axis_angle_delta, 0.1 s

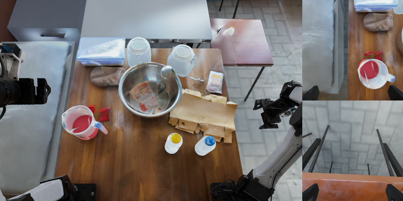R 324 -502 -72, -1 14 -99, -100 -7 0, 93. L 271 356 325, 48 0 -88, 0 -100 0, 95. Camera -2 24 861, 41 -2 -91, -1 -100 1

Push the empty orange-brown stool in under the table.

done
